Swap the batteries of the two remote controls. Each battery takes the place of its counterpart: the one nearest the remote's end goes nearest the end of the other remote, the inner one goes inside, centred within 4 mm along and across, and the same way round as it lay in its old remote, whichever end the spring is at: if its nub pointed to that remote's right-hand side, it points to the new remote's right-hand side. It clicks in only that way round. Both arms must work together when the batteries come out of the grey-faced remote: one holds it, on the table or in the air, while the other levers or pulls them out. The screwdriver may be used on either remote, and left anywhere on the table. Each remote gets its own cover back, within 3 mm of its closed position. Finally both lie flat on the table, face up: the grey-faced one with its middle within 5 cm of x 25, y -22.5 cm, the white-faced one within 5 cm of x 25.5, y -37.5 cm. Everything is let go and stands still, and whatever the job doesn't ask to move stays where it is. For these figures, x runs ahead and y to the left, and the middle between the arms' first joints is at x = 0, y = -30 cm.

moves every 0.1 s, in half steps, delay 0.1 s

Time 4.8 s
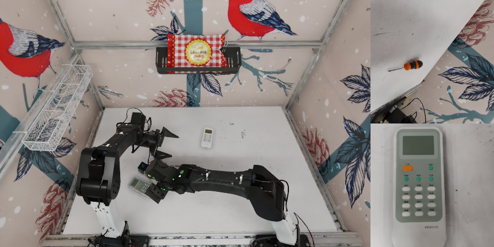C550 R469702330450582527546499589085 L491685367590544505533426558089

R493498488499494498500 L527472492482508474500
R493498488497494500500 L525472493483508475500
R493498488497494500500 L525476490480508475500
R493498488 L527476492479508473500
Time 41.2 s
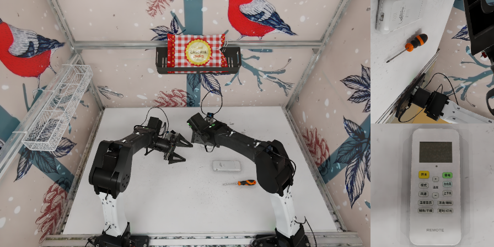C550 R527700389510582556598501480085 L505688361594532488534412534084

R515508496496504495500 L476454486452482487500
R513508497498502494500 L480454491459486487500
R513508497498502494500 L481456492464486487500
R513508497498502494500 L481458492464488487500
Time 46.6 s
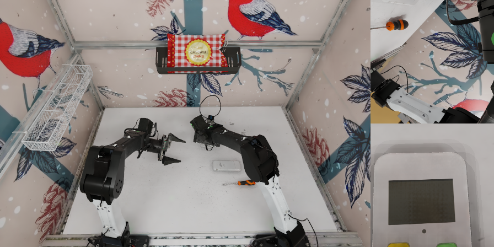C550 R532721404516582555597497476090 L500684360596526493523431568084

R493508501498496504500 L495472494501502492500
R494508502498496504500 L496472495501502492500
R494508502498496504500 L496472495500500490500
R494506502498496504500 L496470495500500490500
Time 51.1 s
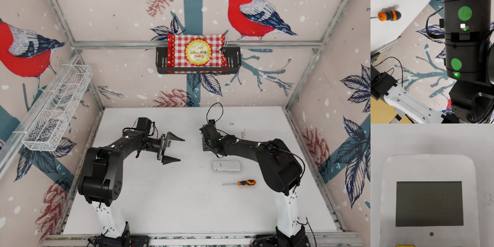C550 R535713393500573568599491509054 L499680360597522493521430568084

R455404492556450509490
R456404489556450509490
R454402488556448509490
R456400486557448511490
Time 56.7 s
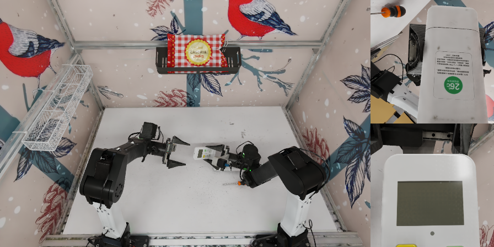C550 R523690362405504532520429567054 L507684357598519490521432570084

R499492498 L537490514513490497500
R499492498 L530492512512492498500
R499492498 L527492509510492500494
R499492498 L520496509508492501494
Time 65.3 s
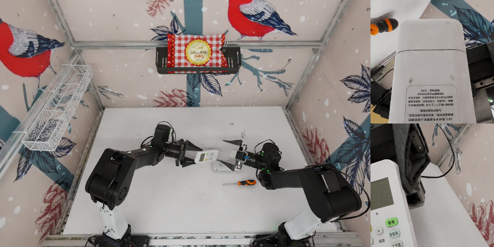C550 R538680359408505538529446579081 L518685356597522492523420556055

R507532492485502497500
R506526495488502497500
R505526496488502497500 L501496502
R505524496488502497500
R503524495488502497500
R503524495488502497500 L500496500
R503524495489502496500 L500496500
R503524495489502496500 L500496500
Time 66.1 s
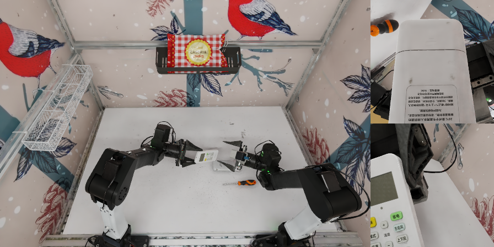C550 R539682359408507539530448580081 L518686356597522492523420556055

R503522495490502497500 L500496500
R503522495490500497500 L500496500
R503522495490500497500 L500496500
R513514494474506500500 L508500491514506502490
R522508495458512502500 L517506479530512502490
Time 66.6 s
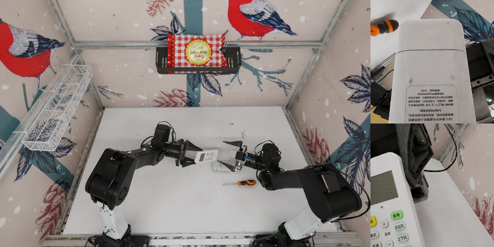C550 R539682359408507539530449580081 L518686356597522492523420556055

R530502496445516505500 L523510471542518505490
R533506497435518505500 L525512467549520507490
R534514498430518505500 L525510470552520507490
R531516501427518504500 L523510471553520506490
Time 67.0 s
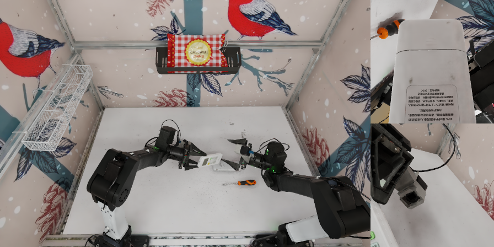C550 R544677358411512544538467586081 L523688351595527487530411535055

R531512501425518506500 L520512471553520506490
R530512499425518506500 L520514471555520508490
R533514497425518506500 L520514471555520508490
R531514494425518506500 L522512473555520508490
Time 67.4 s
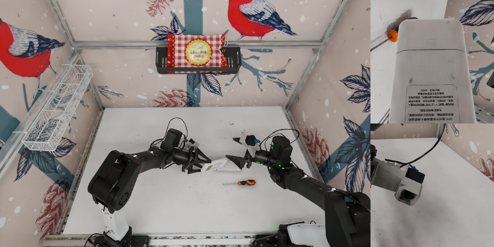C550 R548673360414521547546492588081 L527690345593534484536407509055

R532512492425518506500 L523510474556520507490
R530510489427518507500 L521510475556520507490
R532510485427520507500 L523510477556520507490
R531512481427520507500 L523512477556520507490
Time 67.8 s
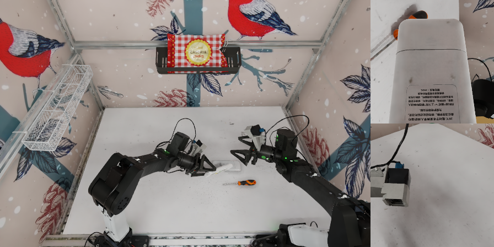C550 R553671360418532547554519582081 L531692340589542483539410481055

R529516475429522507500 L523512477556520507490
R528518470431524506500 L521514478556520507490
R526524459435528505500 L520514477556520507490
R526526456437532504500 L518516478555520508490
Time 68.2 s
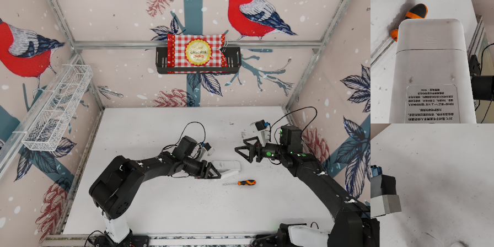C550 R557670359421541546561540569081 L535694336586548484538418458055

R526528452440534502500 L518518478555518508490
R526530452440536502500 L517520476555518508490
R526532452442538500500 L517520476555518508490
R524530450443538499500 L517522476555518508490
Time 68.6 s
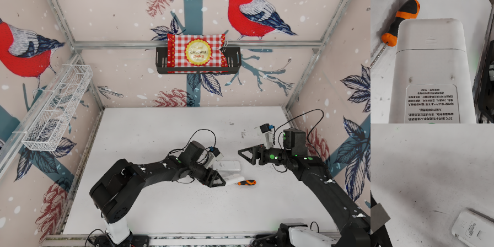C550 R561672352430552548571557542081 L540696330582555487533435432055

R526530449443538499500 L518520481556518507490
R526530449443538499500 L519520482556518507490
R523530449443536499500 L519516485558518505490
R522528447444536501500 L522514485559518504490
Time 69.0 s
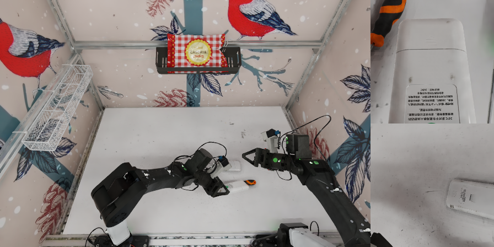C550 R565675347438562548576563517081 L543700325579561491528452417055

R522528444444536501500 L520512487559518504490
R521528443444536501500 L521512488559518504490
R520526441445536498500 L523520490558518502490
R520526441445536498500 L523532490558516502490
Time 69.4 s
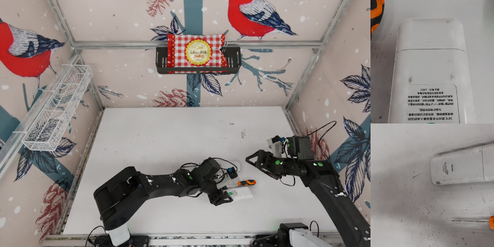C550 R569678341447573543575564485081 L548702319575566498516479404055

R521524440445536498500 L514554499546512500490
R523524439443536499500 L509572508533506500490
R523526439445536498500 L504586518520500499490
R521528440445538498500 L502584519512496498490
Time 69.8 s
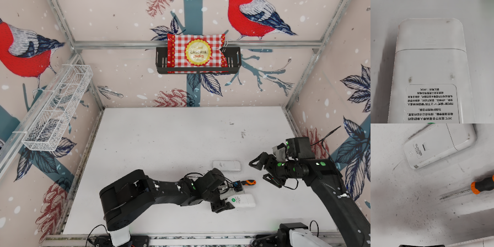C550 R571679336453580536571559461081 L549709316574567503509494401055

R517534444445540495492 L505550516509496495490
R512536447448542493492 L507522515509498493490
R505540455453544489484 L502512512506498495490
R502544460455546485488 L499512508505498496490
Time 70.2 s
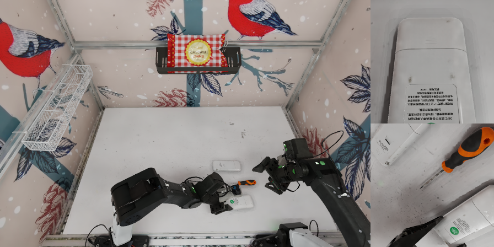C550 R573683330461588527560547435069 L550716317575566505509497400055

R503552465455550482482 L497516505
R504558466455552479487 L494518505
R505562465456554476482 L494518505
R508562465456554476488 L494518505
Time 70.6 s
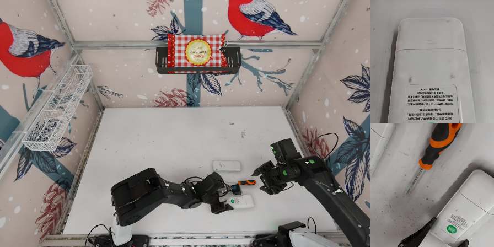C550 R571688327472594520546532417046 L550716318575566505509497400055

R512548470467540480493 L497518505
R515544470469538481487 L497518505
R512542470472534481488 L495518507
R511544469469530481493 L495518507
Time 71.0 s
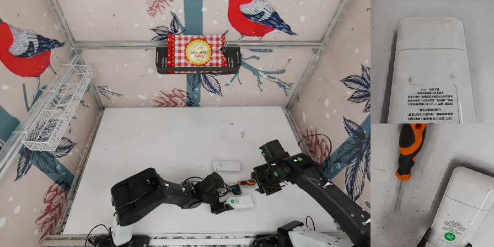C550 R570692327479597515532521408031 L550716318575566505509498400055

R512538470474522483500 L495518507
R514536469475520484488 L495518504
R514534469475518484488 L494518505
R512536467474520483493 L494516505
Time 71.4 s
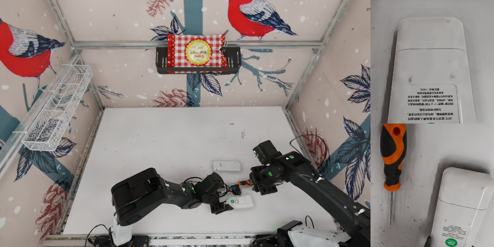C550 R569695326484598510520513403017 L550716317575566505509498400054

R513538464472520481500 L497512505
R514532466475516481500 L498512507
R515526468478512485500 L497512505
R518520468482506486500 L497512505
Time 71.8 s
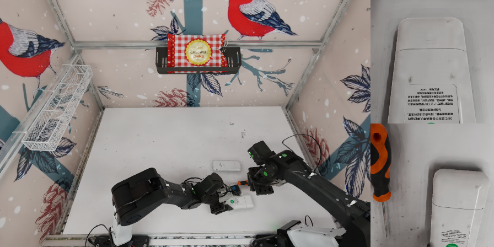C550 R568698326487599506511507401016 L550716317575565505509498400054

R518516468484502487500 L497512505
R518516471486500488500 L497512505
R518516468486498488500 L497512505
R518516468484498490500 L497512505
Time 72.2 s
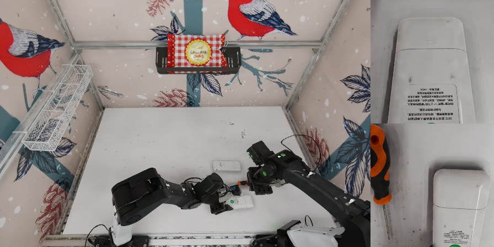C550 R568698326487599506509507401016 L550717318576565505509498400054

R518516468483498488500 L497510505
R518516468483498488500 L498506504
R518516468483498488500 L497504502
R518516468483496488500 L497504502
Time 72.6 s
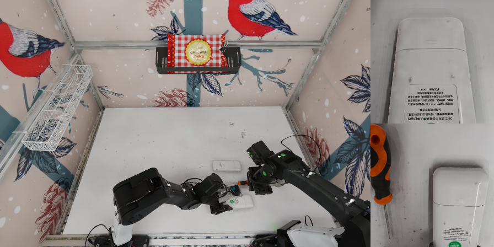C550 R568698326487599506509507401016 L550717318576565506509498400054

R518516468483496488500 L497504502
R518514468486496488500 L497504502
R518512471487496490500 L497502502
R518512471487498490500 L497504502
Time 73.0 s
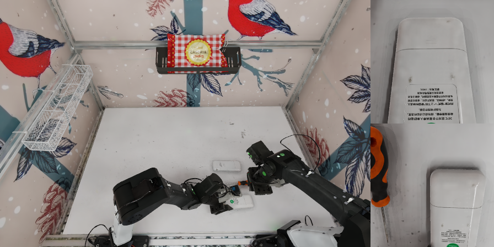C550 R568699326489599505509506401016 L550717318576565506510499400054

R518512471487498490500 L497504502
R518512471487498490500 L497502502
R516512469487496490500 L497502502
R516512469485496491500 L497502502
R516512469485498491500 L497502502
R516512469485498491500 L497504502
R515512470485498491500 L497502502
R515512470485498491500 L497502502
R515512470485498491500 L497504500
R515512470485498491500 L497504500
R515512470485498491500
R515512470485498491500 L497508500
R514510473488498492500 L497514500
R511508481492498493500 L497520500
R507504489496498495500 L497524500
